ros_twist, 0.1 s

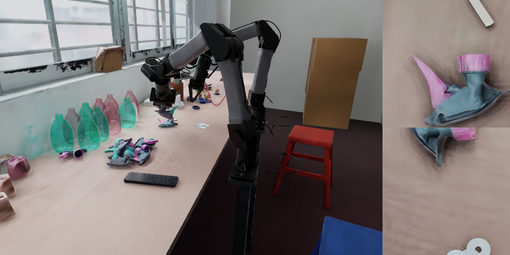R 293 -116 125, 28 18 -94, 15 -98 -14, 22. L 388 -11 110, 24 -64 -73, -96 -27 -9, 31. Camera -70 1050 428, 28 -90 -34, -95 -30 0

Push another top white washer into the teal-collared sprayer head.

right_twist: {linear: {x: -0.020, y: -0.006, z: -0.058}, angular: {x: -0.07, y: 0.29, z: -0.54}}
right_gripper: {position: 0.026}
left_twist: {linear: {x: 0.028, y: 0.008, z: -0.022}, angular: {x: 0.60, y: 0.24, z: 0.02}}
left_gripper: {position: 0.000}
